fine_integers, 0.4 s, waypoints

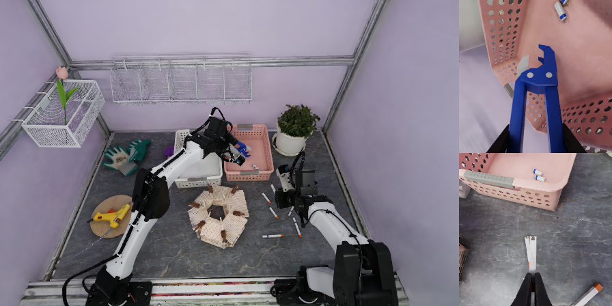R 315 -245 82, 58 31 -75, 30 -94 -15, 6. L 546 -78 121, 57 -48 -66, -32 62 -72, 48. Camera -136 -53 874, 64 -1 -77, -2 -100 0
31526,-24493,8230,-27085,-3508,-9623,600,54613,-7807,12099,-7495,24049,-9521,4752

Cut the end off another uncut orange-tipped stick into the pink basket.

32932,-25578,3624,-28238,-5356,-9005,0,54714,-7733,12797,-7460,23910,-9652,4632
